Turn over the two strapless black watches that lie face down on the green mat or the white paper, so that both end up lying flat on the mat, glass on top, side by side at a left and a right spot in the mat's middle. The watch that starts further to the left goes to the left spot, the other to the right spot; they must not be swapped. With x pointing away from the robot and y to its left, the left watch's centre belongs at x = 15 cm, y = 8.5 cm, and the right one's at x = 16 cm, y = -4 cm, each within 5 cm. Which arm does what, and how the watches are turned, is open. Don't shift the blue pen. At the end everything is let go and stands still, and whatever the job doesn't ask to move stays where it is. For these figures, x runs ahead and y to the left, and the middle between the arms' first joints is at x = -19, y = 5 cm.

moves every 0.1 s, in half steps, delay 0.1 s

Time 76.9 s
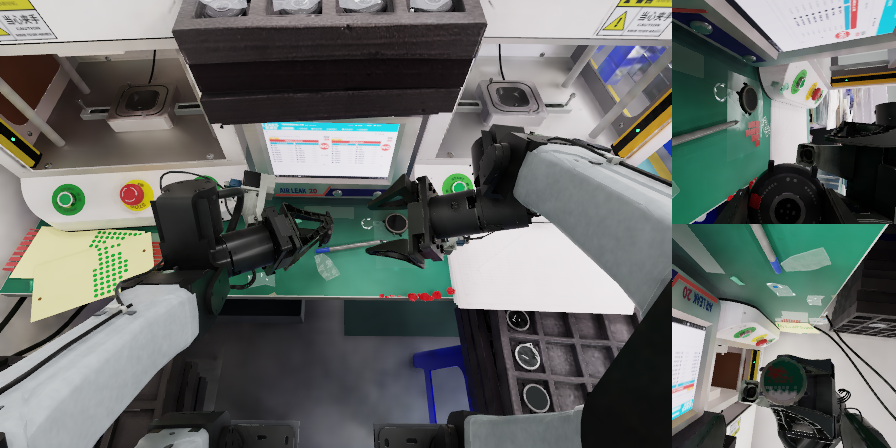C560 R509604307415552512494513401070 L494608309583531547536407499046

R479494486494500513500 L517492490491504481500
R476498483492500512500 L515492490489504478500
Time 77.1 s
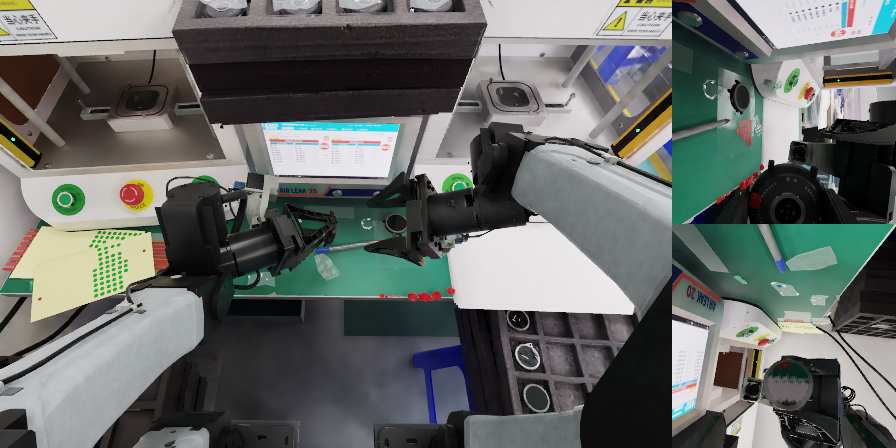C560 R509604308415552513493514401070 L496608309584528546531405500046

R472500482492500512500 L519490493492504475500
R474498480491500512500 L515492492491504481500
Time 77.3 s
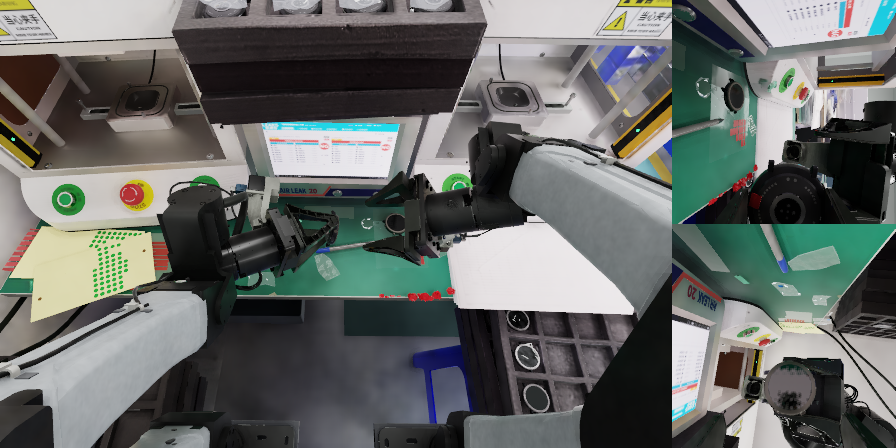C560 R508604309415552513493514401070 L497607310585523547527404500046

R479494478491500512500 L509498488487504488500
R483492479492500512500 L507494491494504492500
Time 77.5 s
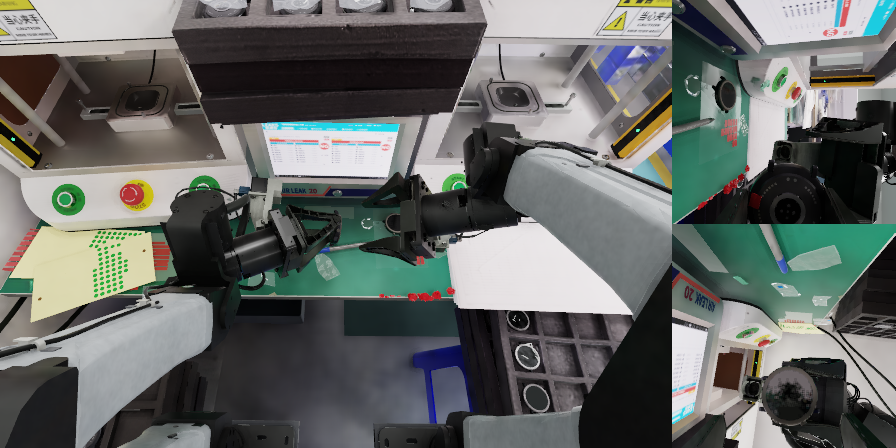C560 R507605309415552513493513401070 L498607309586521546522403502046

R485492479493498511500 L506492493499504496500
R485492479495498511500 L504492493499506496500
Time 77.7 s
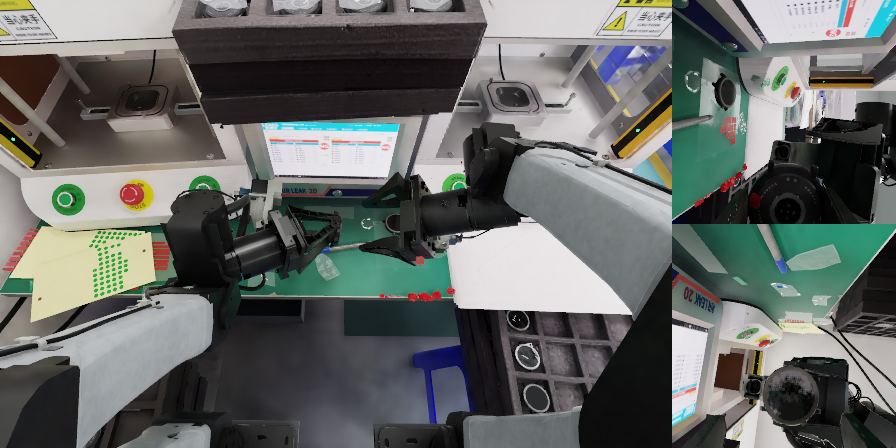C560 R507605309415551513493513401070 L498607309586520546521402504046

R485492479495498511500 L504492493
R487492480495498509500 L504492495
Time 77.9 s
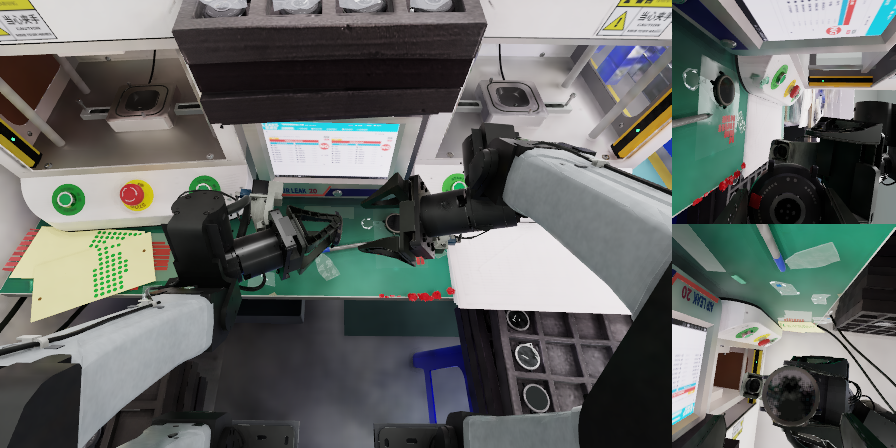C560 R506605308415550512493512401070 L498607309587520545520402504046

R491490487498500506500 L501494498
R495492495 L500494500
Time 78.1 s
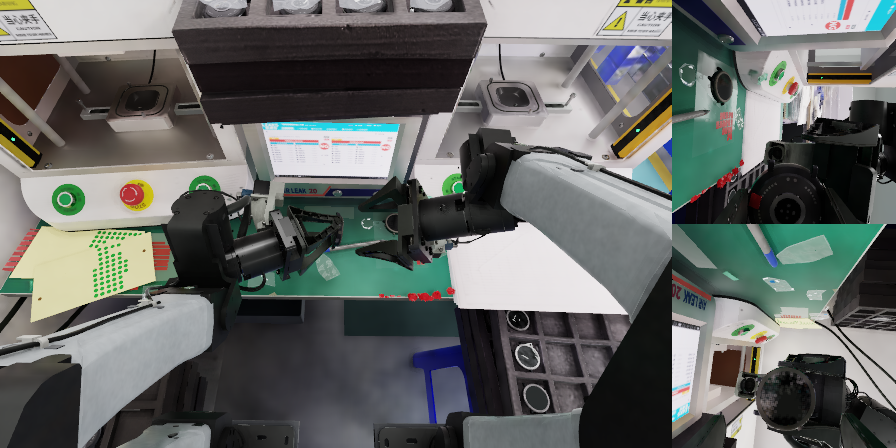C560 R506605307413549511493511401070 L498607308588519544520402504046

R499496498 L499496502
L497496503
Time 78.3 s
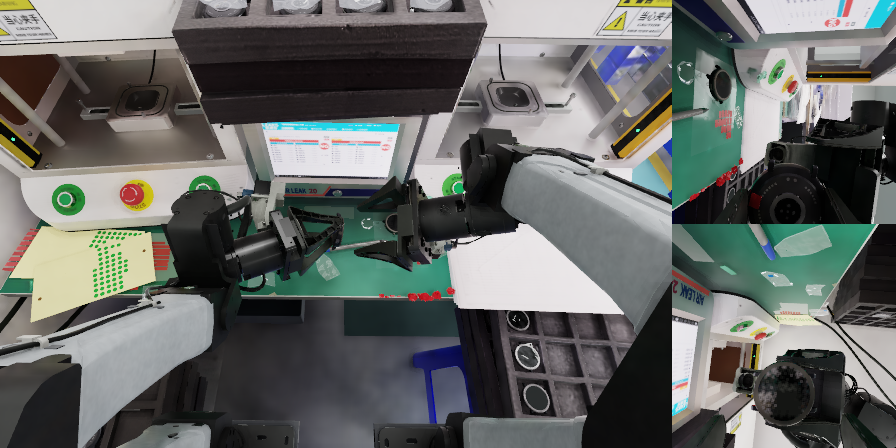C560 R505604306413548512493511401070 L499607308588519543519402504046

L497496503
L499496504
